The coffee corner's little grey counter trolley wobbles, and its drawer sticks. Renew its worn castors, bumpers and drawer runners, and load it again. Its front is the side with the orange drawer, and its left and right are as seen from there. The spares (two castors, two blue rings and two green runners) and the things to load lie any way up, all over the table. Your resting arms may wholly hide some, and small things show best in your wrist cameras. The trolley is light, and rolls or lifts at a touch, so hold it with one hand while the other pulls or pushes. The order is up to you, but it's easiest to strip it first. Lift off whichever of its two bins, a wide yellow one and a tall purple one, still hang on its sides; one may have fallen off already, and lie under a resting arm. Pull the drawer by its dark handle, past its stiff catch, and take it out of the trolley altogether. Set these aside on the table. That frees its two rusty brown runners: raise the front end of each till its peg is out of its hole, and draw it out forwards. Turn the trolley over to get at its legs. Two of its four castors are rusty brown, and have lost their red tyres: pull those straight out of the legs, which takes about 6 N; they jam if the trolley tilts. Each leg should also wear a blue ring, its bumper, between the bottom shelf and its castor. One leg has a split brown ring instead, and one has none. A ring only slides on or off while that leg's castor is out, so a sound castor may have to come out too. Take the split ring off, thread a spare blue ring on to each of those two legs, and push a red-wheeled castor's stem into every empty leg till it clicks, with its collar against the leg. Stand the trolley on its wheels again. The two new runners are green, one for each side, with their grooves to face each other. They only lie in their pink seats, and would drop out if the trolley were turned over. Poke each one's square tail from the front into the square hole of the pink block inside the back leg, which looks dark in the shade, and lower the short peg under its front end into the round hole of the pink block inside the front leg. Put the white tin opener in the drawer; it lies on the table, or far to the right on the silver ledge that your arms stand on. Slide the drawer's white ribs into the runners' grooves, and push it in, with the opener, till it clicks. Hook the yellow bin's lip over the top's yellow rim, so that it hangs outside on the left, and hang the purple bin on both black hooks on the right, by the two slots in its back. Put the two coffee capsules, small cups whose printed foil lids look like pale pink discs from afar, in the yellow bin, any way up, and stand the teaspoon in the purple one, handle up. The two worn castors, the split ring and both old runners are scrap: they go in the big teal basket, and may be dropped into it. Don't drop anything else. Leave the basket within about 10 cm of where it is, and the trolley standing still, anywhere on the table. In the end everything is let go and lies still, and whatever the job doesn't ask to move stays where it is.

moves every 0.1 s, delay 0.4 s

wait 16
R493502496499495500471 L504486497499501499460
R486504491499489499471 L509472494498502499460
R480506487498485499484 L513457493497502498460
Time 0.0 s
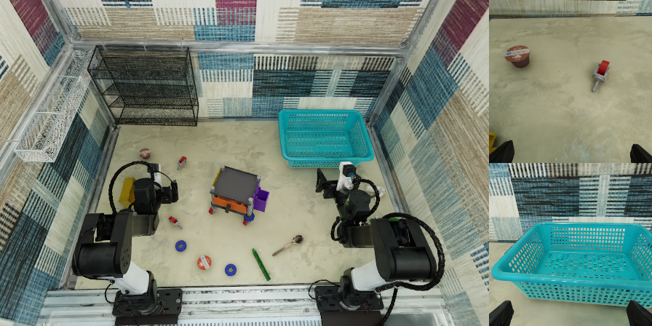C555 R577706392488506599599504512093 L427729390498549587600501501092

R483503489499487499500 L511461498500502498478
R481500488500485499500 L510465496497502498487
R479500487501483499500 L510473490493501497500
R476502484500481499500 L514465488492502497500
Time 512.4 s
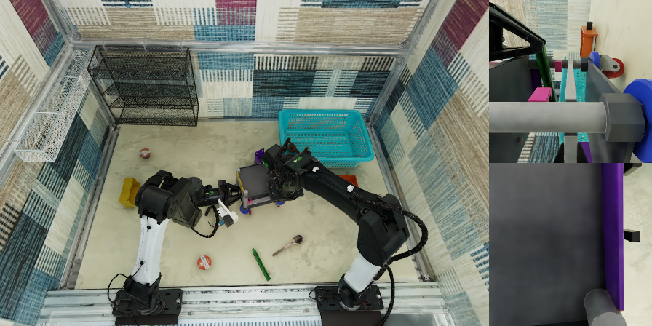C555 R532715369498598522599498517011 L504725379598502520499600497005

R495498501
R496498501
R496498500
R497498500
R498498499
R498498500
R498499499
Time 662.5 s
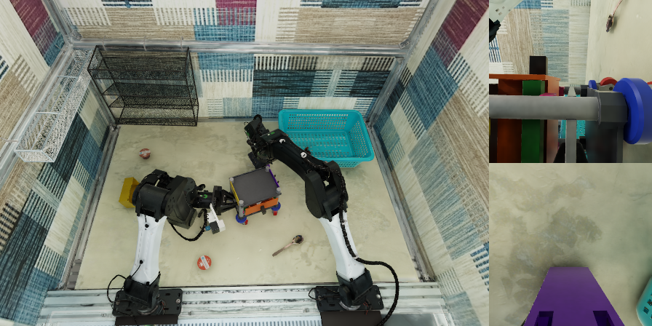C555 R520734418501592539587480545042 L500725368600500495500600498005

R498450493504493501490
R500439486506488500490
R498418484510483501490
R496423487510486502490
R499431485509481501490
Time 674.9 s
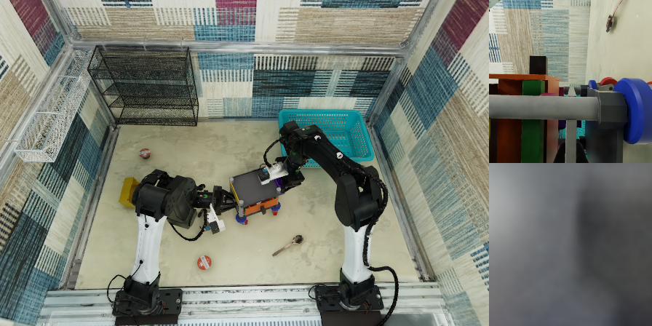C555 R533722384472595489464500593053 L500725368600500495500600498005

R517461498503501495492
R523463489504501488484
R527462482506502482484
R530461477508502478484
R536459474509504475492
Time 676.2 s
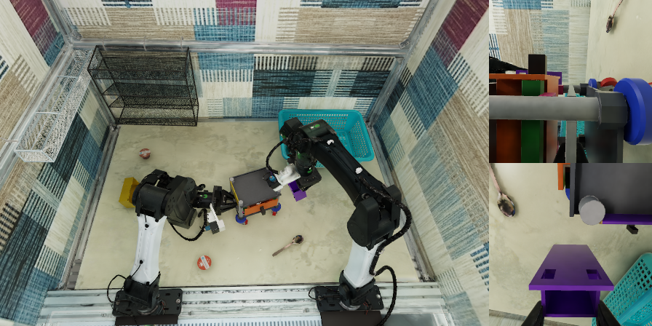C555 R549703368513599502464503593041 L500725368600500495500600498006

R489522475503497503490
R485525478503496506490
R482526479502496508490
R478528479501496510490
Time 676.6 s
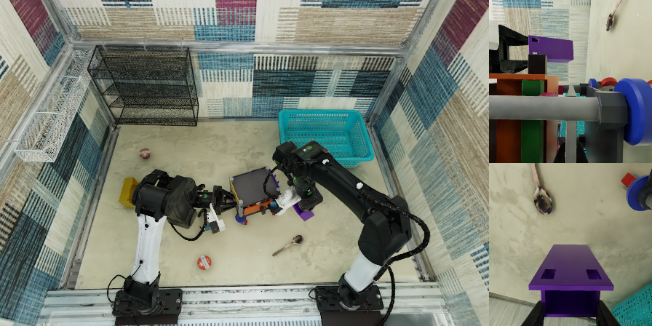C555 R551709355523597501460508591041 L500725369600500496500600498006

R475528480501496512490
R475527481500496513490
R479518487501497512490
R480514491501498512490
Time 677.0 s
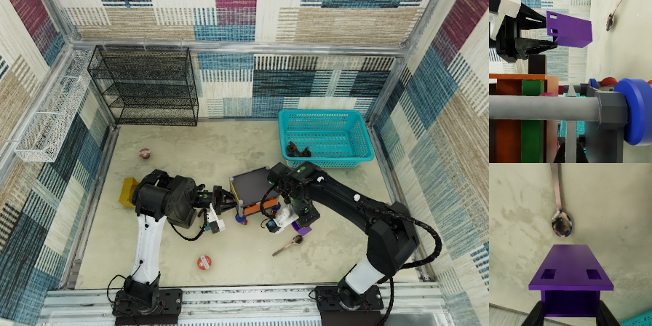C555 R548719347521598501455509589041 L500725369600500496500600498006

R479518489499498511490
R477523487497498511490
R476526486495497511490
R475528485494498511490
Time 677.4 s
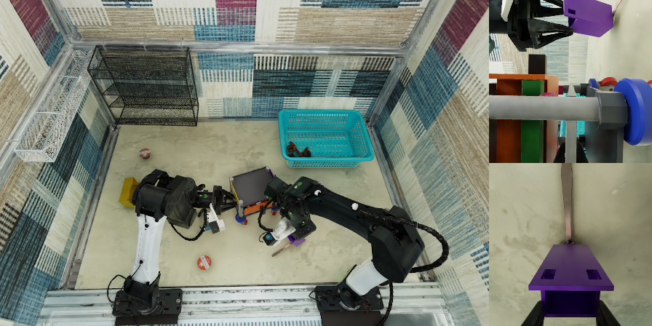C555 R546724342516599503451505587041 L500725369600500496500600498006

R474531485493498511490
R473531484492497511490
R475533483491498510490
R500500500500500500490
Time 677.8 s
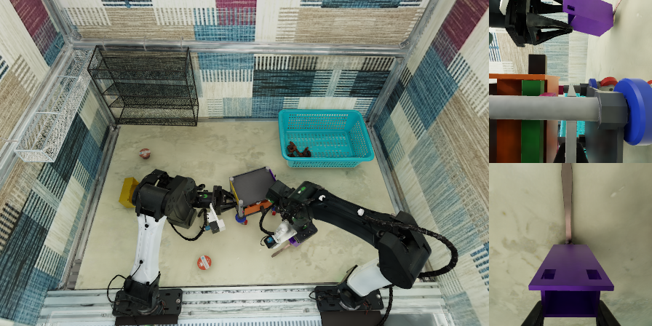C555 R545725341513599507449500586041 L500725369600500496500600498006

R500500500500500500490
R502498500
hold
hold
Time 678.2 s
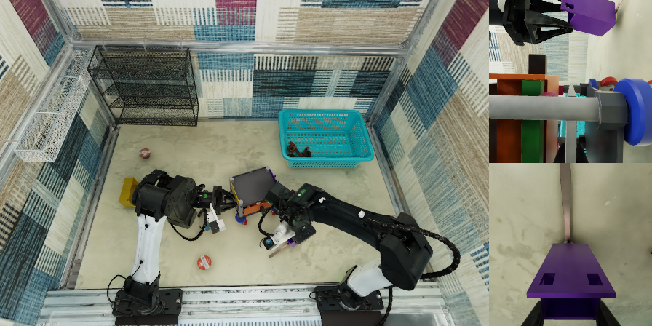C555 R543726341510599509448497585042 L500725369600500496500600498006

hold
hold
R500500500
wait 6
R500496500
R500493500
R500486500
R500479501
R502471505502501500490
R506466508
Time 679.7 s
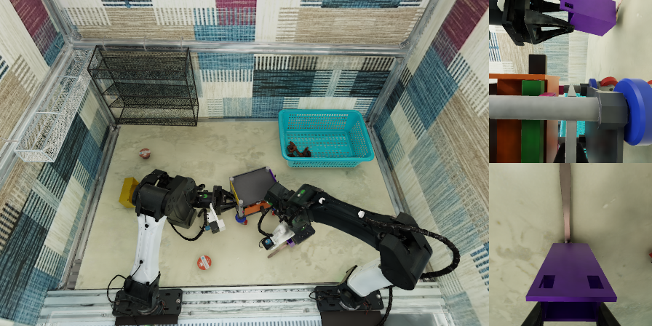C555 R543725341511599508448498585041 L500725369600500496500600498006

R515462523506503496490
R525461537509504492490
R527466542510504490490
R526473540509502490490
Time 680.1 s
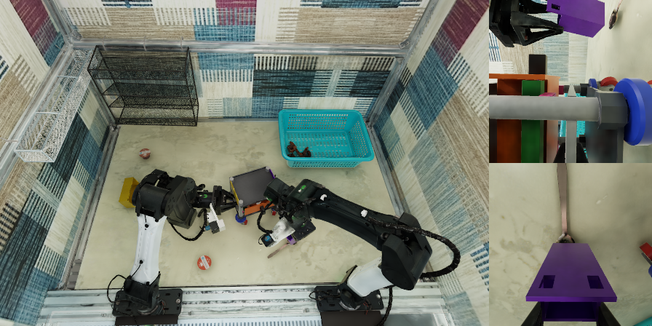C555 R542718343510599509448497586041 L500725369600500496500600498006

R523477536508501490490
R519478537507501492490
R516479540506502493490
R513481542505502494490
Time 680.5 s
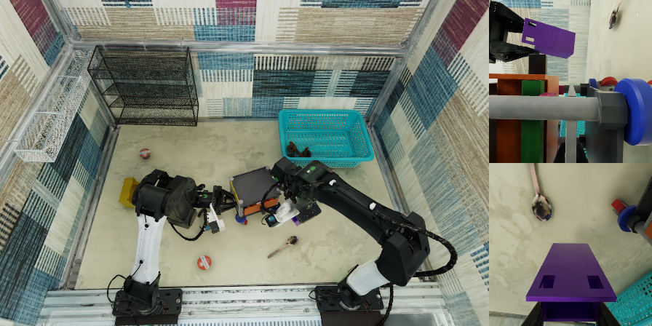C555 R548707355516597517454492588041 L500725369600500496500600498006

R505490542501503497490
R497499540498503500490
R492504536496503502490
R493504522496501502490
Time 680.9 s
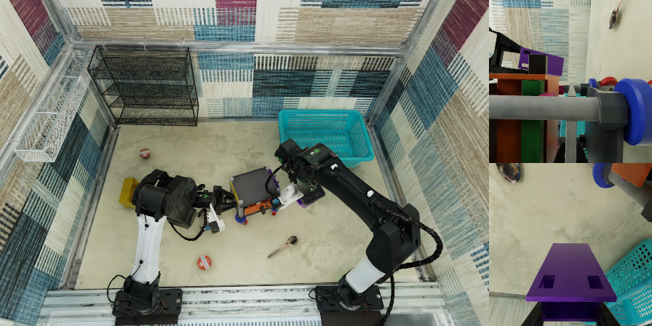C555 R552701368523595522457490590041 L500725369600500496500600498006

R491505514495501504490
R489505509494501505490
R488506510494501505490
R489508509494501505490
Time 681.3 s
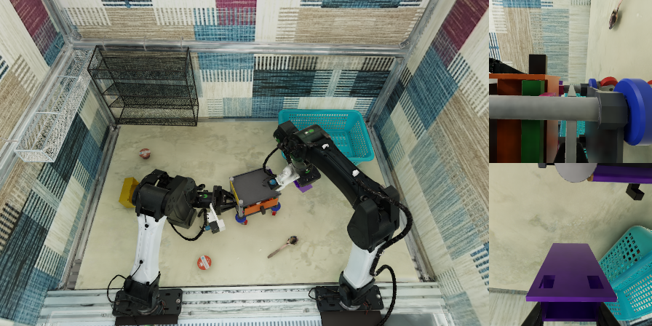C555 R551703381525595518461493592041 L500725369600500496500600498006

R491507505494501504490
R492504503495501504490
R493502503496501504490
R494502503497502504490
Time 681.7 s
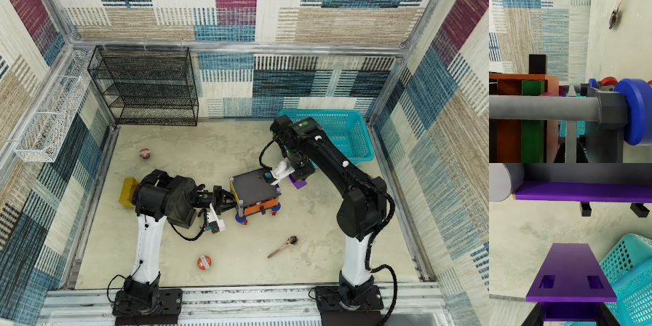C555 R548706385522597513462496592041 L500725369600500496500600498006

R494502503497502504490
R494503503497502504490
R496501502497501503490
R498500500498501503490
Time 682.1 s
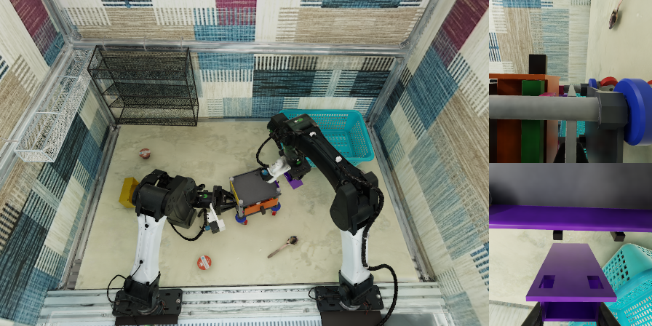C555 R545707387520598509463499593041 L500725369600500496500600498006

R499499499
R499498498
R499498498
R499498498
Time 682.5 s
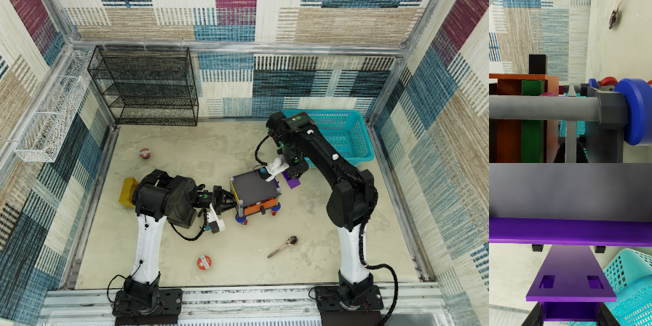C555 R544709388519598506463501593041 L500725369600500496500600498006

R500498499
R500498499
R500498500
R500497500
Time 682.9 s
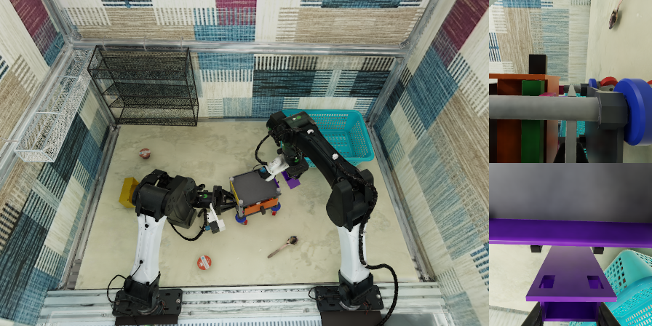C555 R544709388518598506464501593041 L500725369600500496500600498006

R500498500
R500498500
R500498500
R500498500
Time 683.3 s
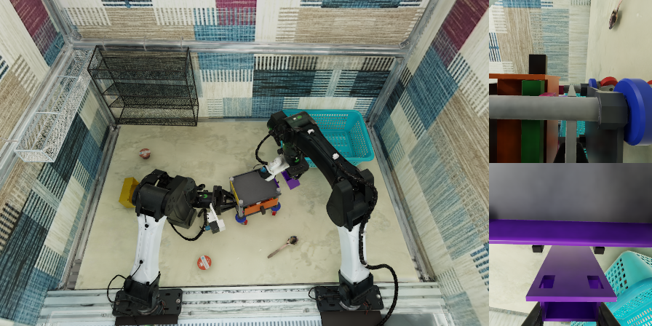C555 R544709388517598505464502593041 L500725369600500496500600498006

R497499498
R494499497
R492500495501500502490
R491501495
R489501494
R486499494
R487499495
R491499497
R494499498
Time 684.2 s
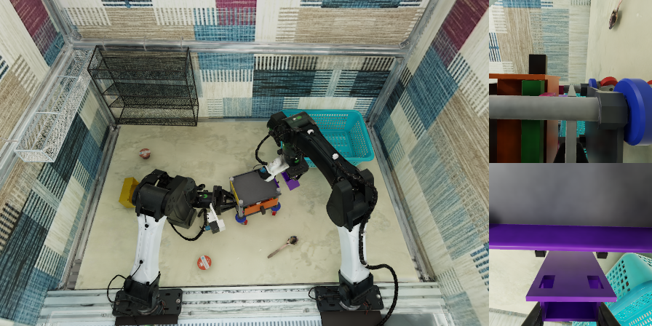C555 R543709387517598504465502593041 L500725369600500496500600498006

R495499499
R495499499
R495499499
R496499499
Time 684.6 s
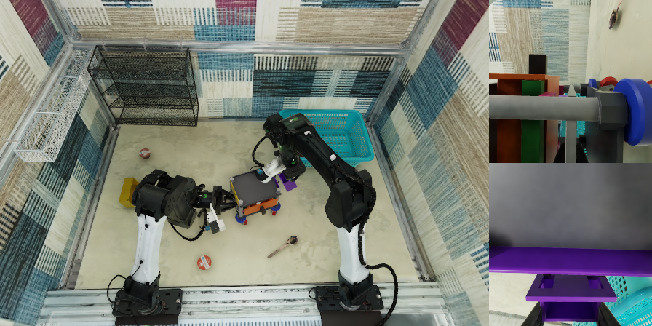C555 R541709386516599504464502593041 L500725369600500496500600498006

R497499499
R499498499
hold
hold
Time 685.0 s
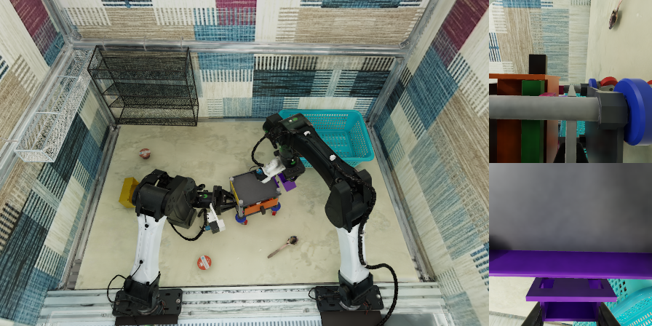C555 R540710386516599505464501593041 L500725369600500496500600498006

hold
hold
hold
R497501499
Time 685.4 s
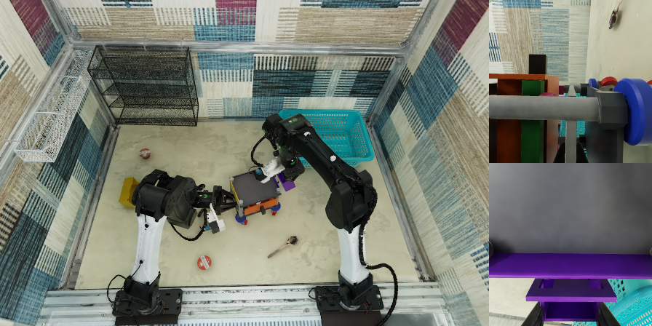C555 R540709386515599506465500594041 L500725369600500496500600498006

R495501498
R493501498
R492502498
R494504499
R496507500
R497509500499500502490
R497511501498500503490
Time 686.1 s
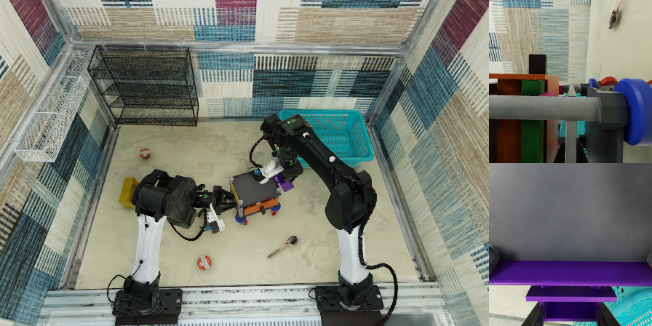C555 R539709385515599506464500593041 L500725369600500496500600498006

R497509501497500507490
R498509502496500509490
R497508501495500512490
R496506501495499514490
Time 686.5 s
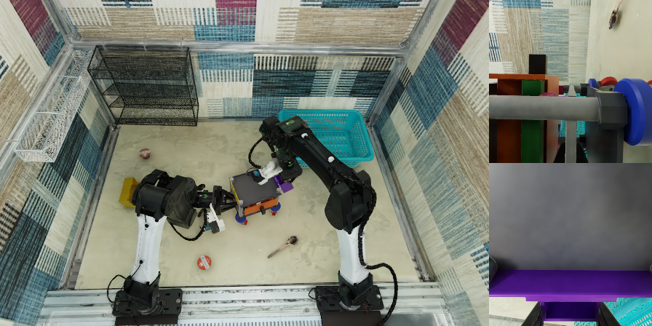C555 R538710385514599506465500594041 L500725369600500496500600498006

R496506502495498514490
R496506502495498514490
R496506502496498514490
R496506501496498514490
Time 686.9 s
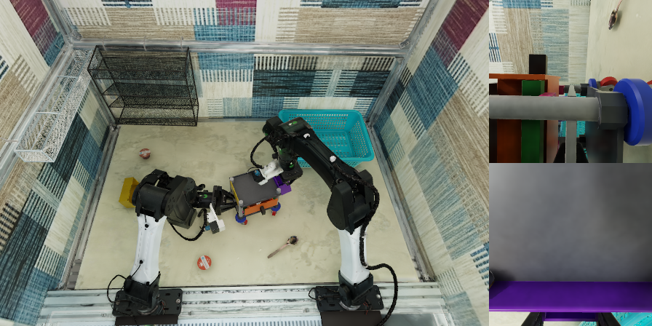C555 R538712384506600502466501594041 L500725368600500495500600498006

R496505502497498511490
R497504502498498507490
R498503502499498504490
R499503502499498503490
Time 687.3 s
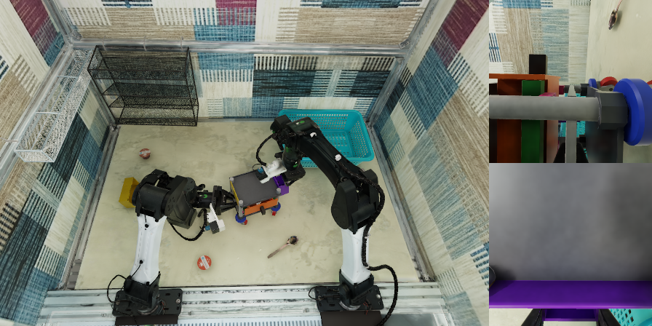C555 R537714384494600497466500594041 L500725368600500495500600498006

R499502502
R500502502
R500502501
R500502501
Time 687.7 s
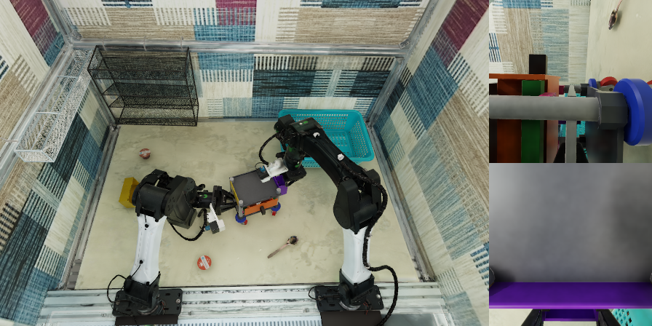C555 R536714384489599496466500594041 L500725368600500495500600498006

R500503501
R501503500
R501503500
R501503500
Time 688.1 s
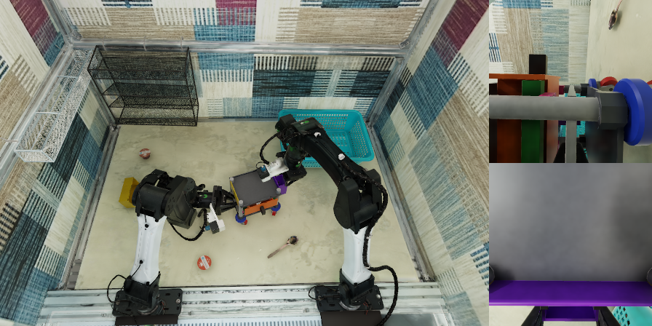C555 R536714384487599496465499594041 L500725368600500495500600498006

R501502500
R501502500
R501502500499500499514
R501502500499501499514
R501502500499500499511
R501502500
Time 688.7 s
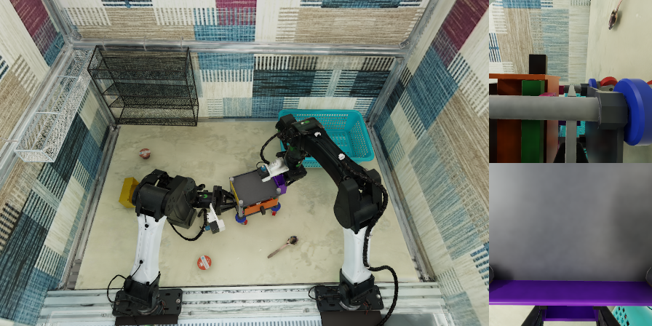C555 R536714384487599496464499593041 L500725368600500495500600498006

hold
hold
R506491502
R511481503
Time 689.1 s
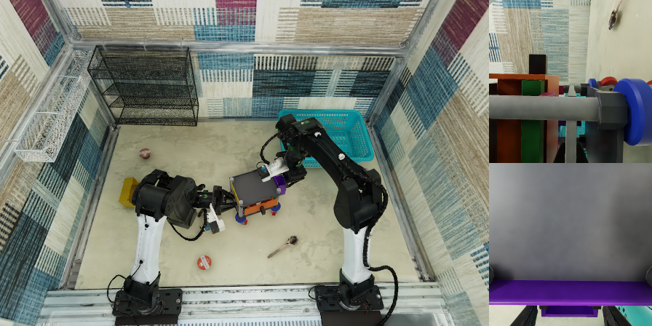C555 R536714384487599496464499593054 L500725368600500495500600498006

R515472505
R517469504
R512480499
R507491495
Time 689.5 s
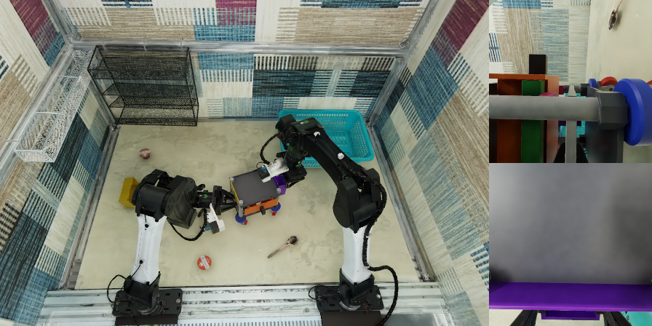C555 R537713385487599495465500594054 L500725368600500495500600498006

R503499493497499498500
R501500495
R500499497
hold
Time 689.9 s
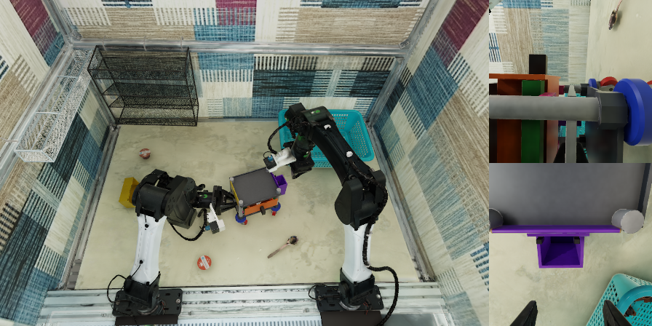C555 R541706387486599497466498594054 L500725368600500495500600498006

hold
hold
hold
hold
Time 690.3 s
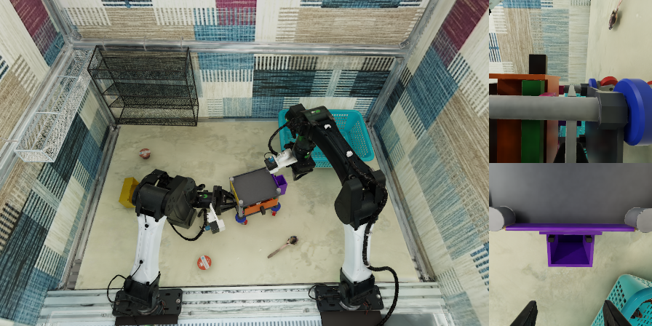C555 R542706386487599494465501594054 L500725368600500495500600498006

R502495487501500498492
R503492472501500497492
R504489460500501496484
R503481456503502496484
R504478457504503496484
R506482458503504495490
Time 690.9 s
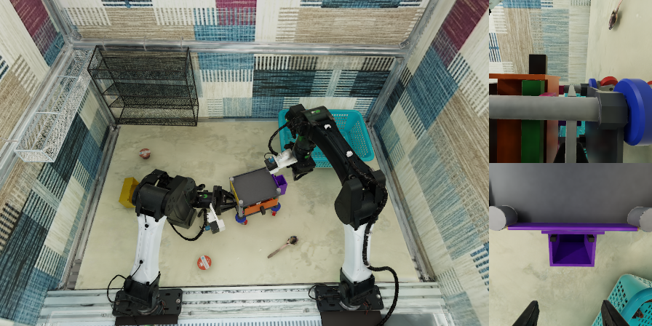C555 R543707384489599492465504594047 L500725368600500495500600498006

R502491457502503495495
R498499455501502495500
R495503456500501495500
R490510462502500496500
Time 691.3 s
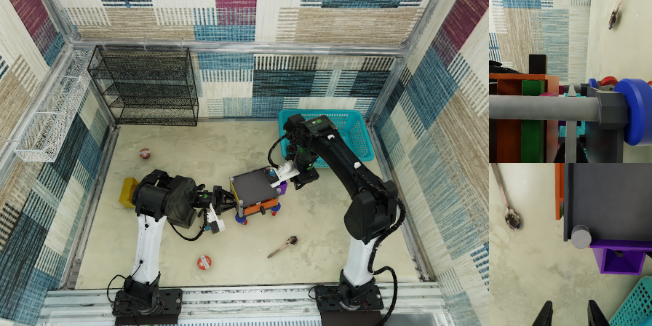C555 R543702370493600494464504593026 L500725368600500495500600498006

R486516467503500497500
R485520470503499498500
R483525476504498500500
R482528481505497501500
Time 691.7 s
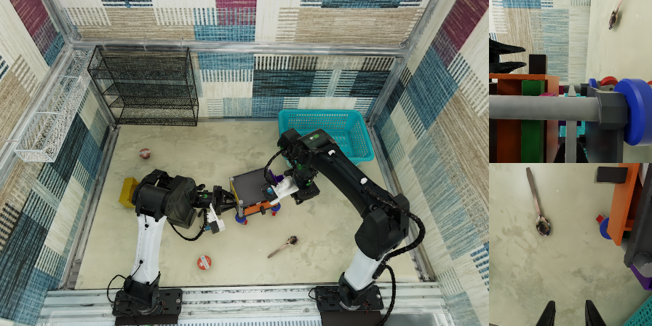C555 R541702356499600492462508592025 L500725368600500495500600498006

R482530483506497502500
R483532485507496503500
R485533487507496504500
R486531489507496505500
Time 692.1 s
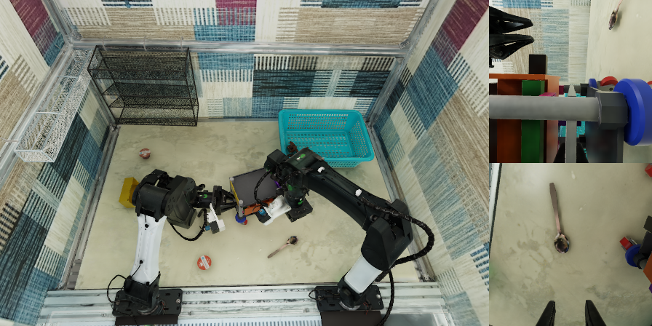C555 R537711345504599490457511589025 L500725368600500495500600498006

R488521495507497505500
R490518498507498505500
R492516498506498505500
R495517496505498504500
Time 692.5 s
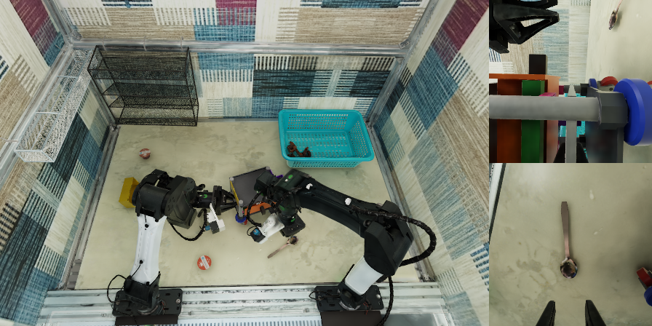C555 R534722338506599492450510586025 L500725368600500495500600498006

R496515496505498504500
R496511498505499504500
R496509498505499504500
R496507499504499504500
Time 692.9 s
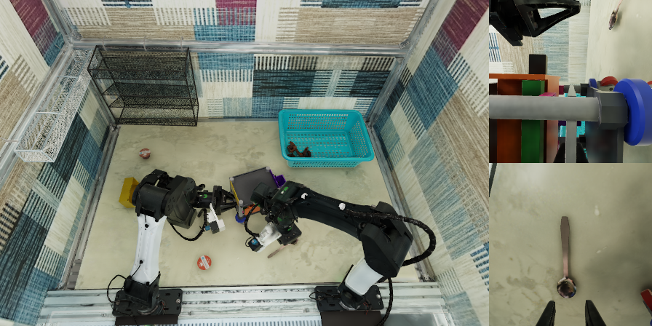C555 R532728336505600495446507584025 L500725368600500495500600498006

R497507498504499503500
R498507497503499503500
R498507497503499503500
R499505498503499503500
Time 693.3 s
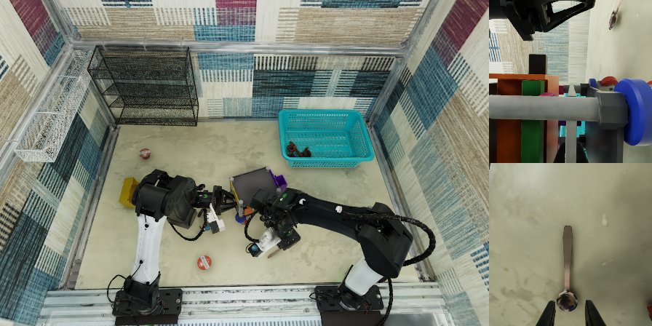C555 R532732335504600496445505583025 L500725368600500495500600498006

R498502499503500503500
R498500499503500502500
R499500499503500502500
R500500499502500502500
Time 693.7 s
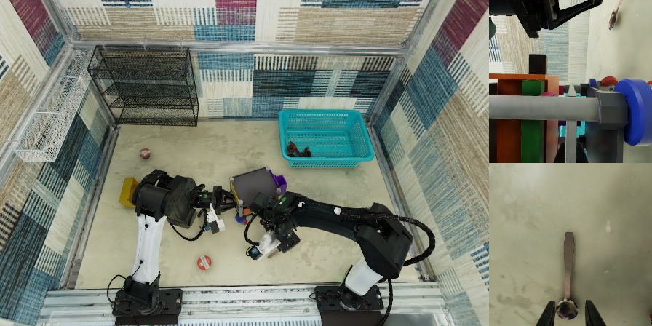C555 R531734334504600497444504582025 L500725368600500495500600498006

R500500500502500502500
hold
hold
hold
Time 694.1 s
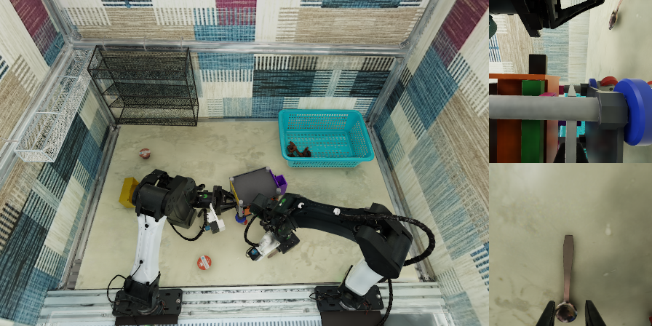C555 R531735334503600498443503582025 L500725368600500495500600498006

hold
hold
hold
R500507498500501500500
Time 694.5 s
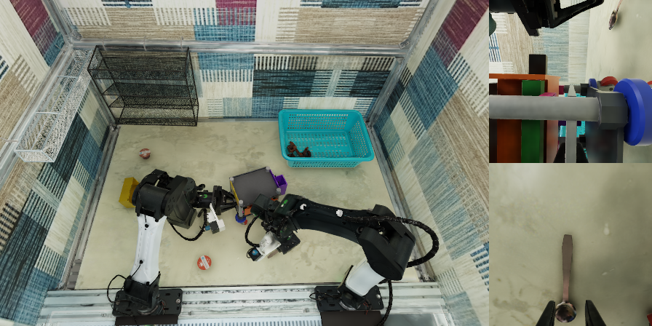C555 R531734334502600499443501582025 L500725368600500495500600498006

R500514497
R499517496500502501500
R498516498
R496512500
R496511501
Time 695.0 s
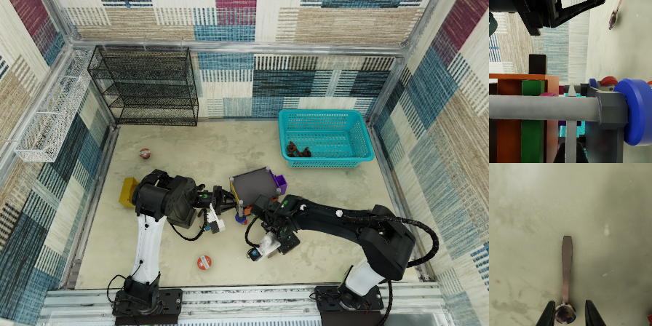C555 R531736334502600500443501582025 L500725368600500495500600498006

R497511501
R498513500
R499514499
R499515499
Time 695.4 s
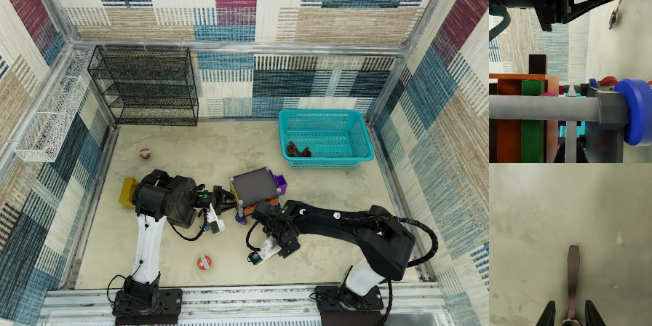C555 R531739333500600501444500583025 L500725368600500495500600498006

R500512499
R500509499
R500507499
R500506499
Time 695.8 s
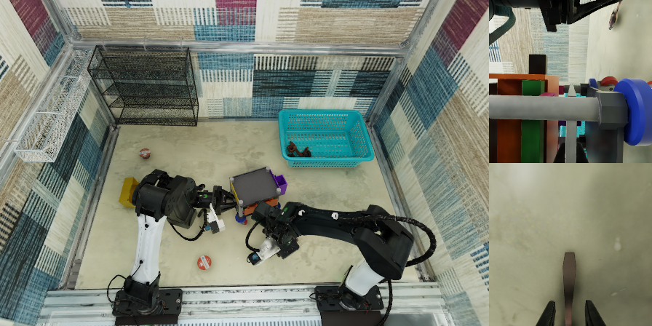C555 R531742333499600501444499583025 L500725368600500495500600498006

R501506498
R501505498
R500503499
hold
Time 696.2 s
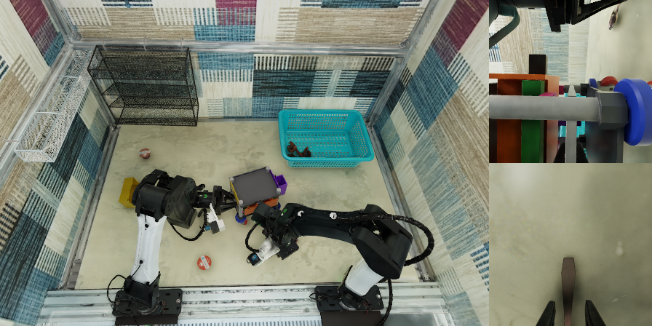C555 R531743333499600501444498583025 L500725368600500495500600498006

hold
hold
hold
R499499499500500500492
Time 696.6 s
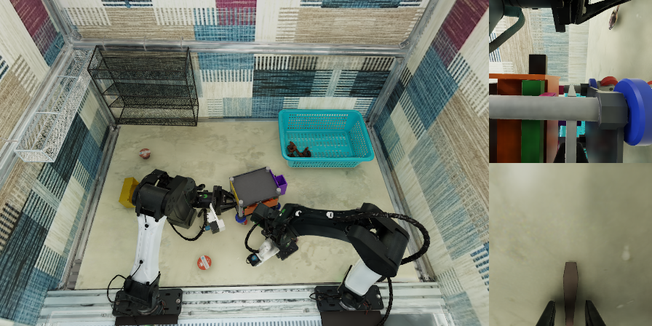C555 R531744333501600500444500583025 L500725368600500495500600498006

R499500499500501500492
R499500500500501500486
R500500500500500500488
R500499500500500500491
R500499500500500500493
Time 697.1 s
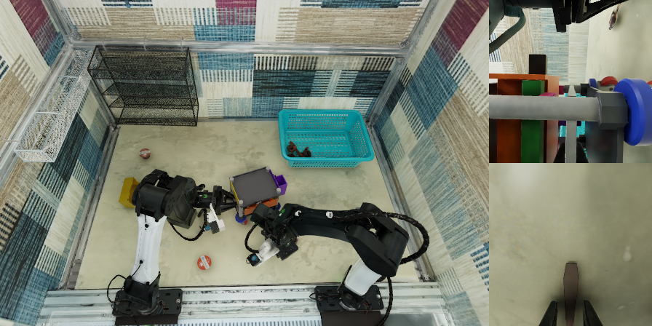C555 R531744333501600500445500583018 L500725368600500495500600498006

R500499500500500500495
R500499500500500500495
hold
hold
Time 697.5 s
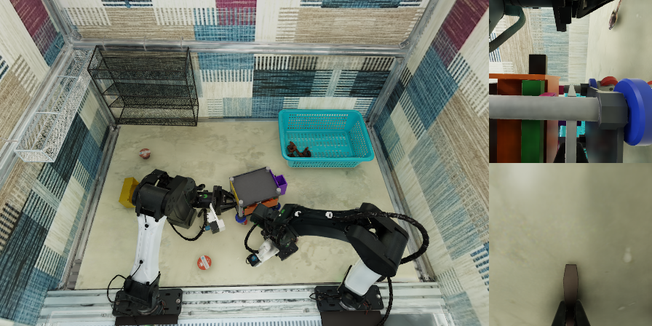C555 R531744333501600500445500583007 L500725368600500495500600498006

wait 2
R500486501
R501473502500501501493
R500462510499503508493
R500455517498506516493
R503454522496508522493
R502455522495507524493
R498456521494504526493
R495455520495503528493
